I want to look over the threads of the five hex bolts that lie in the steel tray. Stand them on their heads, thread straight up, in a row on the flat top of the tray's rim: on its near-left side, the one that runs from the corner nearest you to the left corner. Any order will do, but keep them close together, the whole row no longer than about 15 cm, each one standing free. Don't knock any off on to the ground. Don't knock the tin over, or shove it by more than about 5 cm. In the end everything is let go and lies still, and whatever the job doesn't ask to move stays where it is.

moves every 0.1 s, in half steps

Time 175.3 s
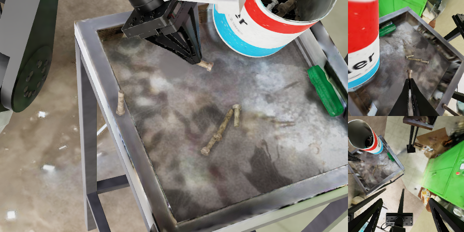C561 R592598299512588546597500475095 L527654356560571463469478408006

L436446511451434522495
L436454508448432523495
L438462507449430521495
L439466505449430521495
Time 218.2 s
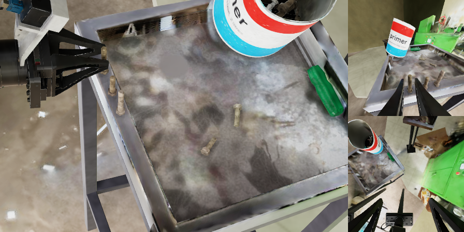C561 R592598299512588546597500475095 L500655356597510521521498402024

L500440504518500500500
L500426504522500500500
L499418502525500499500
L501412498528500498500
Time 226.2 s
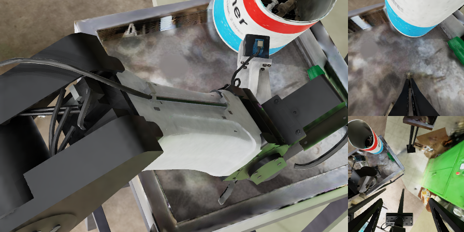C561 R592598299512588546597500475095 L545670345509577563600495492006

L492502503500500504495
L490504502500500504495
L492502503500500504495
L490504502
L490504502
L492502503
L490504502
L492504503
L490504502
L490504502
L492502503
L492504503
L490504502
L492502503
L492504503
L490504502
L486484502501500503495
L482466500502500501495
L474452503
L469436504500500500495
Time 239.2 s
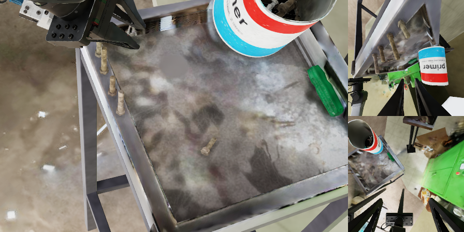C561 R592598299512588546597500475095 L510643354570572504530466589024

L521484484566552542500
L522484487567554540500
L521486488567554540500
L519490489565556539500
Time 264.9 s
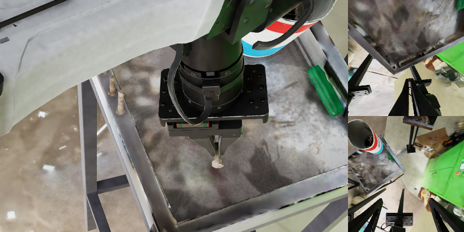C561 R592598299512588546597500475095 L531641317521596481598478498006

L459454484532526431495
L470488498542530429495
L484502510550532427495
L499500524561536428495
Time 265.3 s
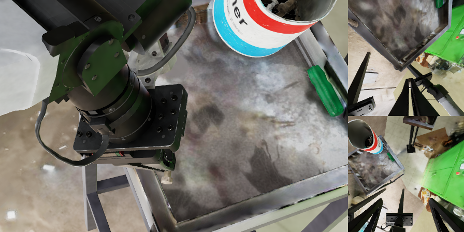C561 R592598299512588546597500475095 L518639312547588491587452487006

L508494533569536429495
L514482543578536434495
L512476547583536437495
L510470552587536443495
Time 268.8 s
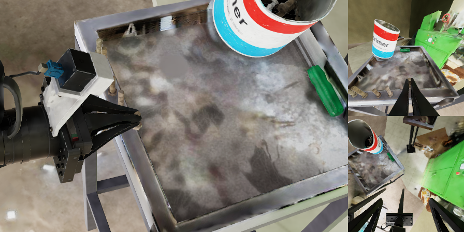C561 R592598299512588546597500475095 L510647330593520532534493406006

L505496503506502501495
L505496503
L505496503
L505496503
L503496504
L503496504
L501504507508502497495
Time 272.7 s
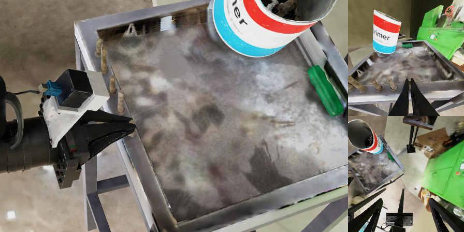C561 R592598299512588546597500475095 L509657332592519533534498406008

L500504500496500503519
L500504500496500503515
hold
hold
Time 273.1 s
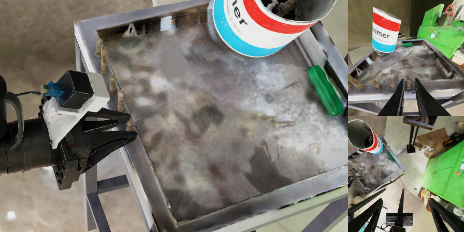C561 R592598299512588546597500475095 L509658332592520533534497406023

hold
L501496503
L501496503
L501496503
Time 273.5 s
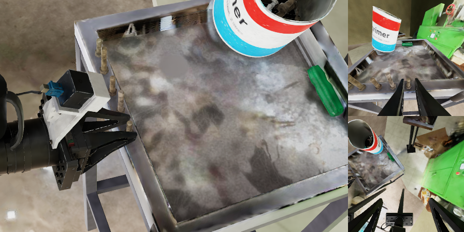C561 R592598299512588546597500475095 L509658332592521533534497406023

L501496503
L501496503
L501494503
L501494503
L501494503
L501496503
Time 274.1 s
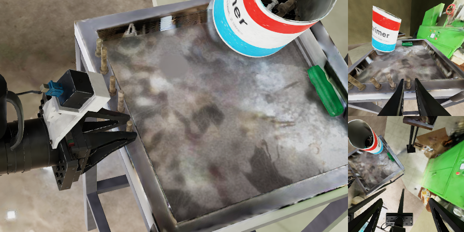C561 R592598299512588546597500475095 L509658332592521533535497406023

L501496503
L501496503
L501496503
L501496503
L502480505506502496500
L503466508512500495500
L504458506516502495500
L504458502516502495500
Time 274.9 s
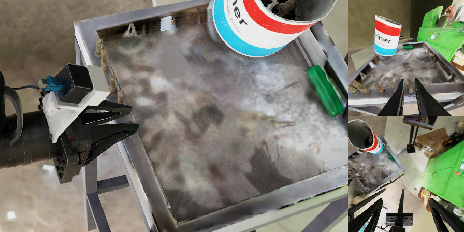C561 R592598299512588546597500475095 L509653333592517534535501406023

L499452502516502495500
L495444502518502496500
L472440493513502496500
L449446486505502498500
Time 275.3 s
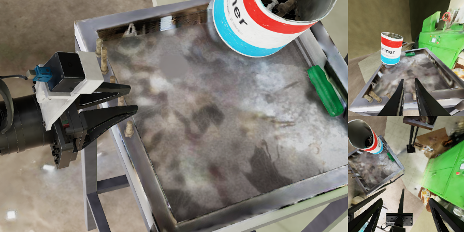C561 R592598299512588546597500475095 L507642335592510537536512407023

L442462473
L446480460490508502500
L464502455486510502540
L475514461482510500540
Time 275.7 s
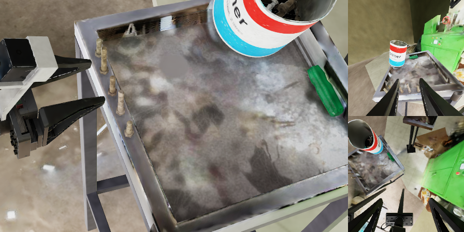C561 R592598299512588546597500475095 L498634332592508539538516409052

L491522469482510500540
L498522477485508499532
L502518483488506501523
L500516487491504500507
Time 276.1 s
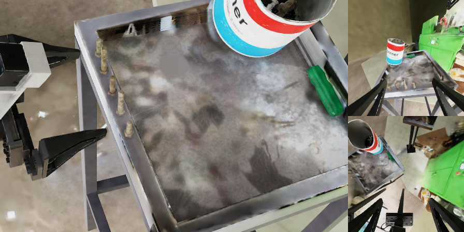C561 R592598299512588546597500475095 L497635330592510537536512407094

L499512488494504499500
L501512489494504499500
L500512491494504499500
L500510491494504499500
L500512491494504499500
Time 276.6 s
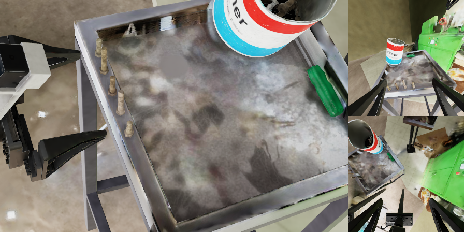C561 R592598299512588546597500475095 L497635330593510536535512407094

L500512491494504499500
L500512491494502499500
L500512491494502499500
L499512493494502499500
L499510493494502499500
L499510493494502499500
L499510493494502499500
L499510493494502499500
L499510493494502499500
L501510494
L501508494
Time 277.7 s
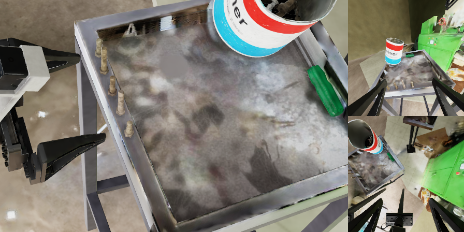C561 R592598299512588546597500475095 L497636329593510536535511407094

L502506496
L501506498
L501506498
L501506498
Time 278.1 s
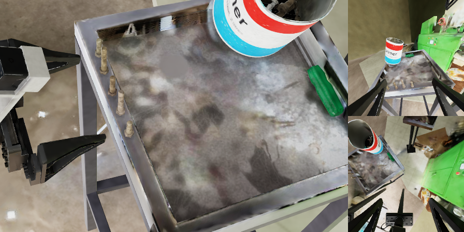C561 R592598299512588546597500475095 L497636329593510536534511407094

L501506498
L501504498
L501504498
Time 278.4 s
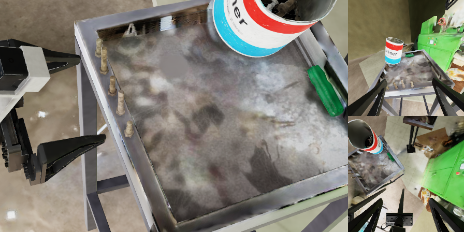C561 R592598299512588546597500475095 L497636329593510535534511407094

done
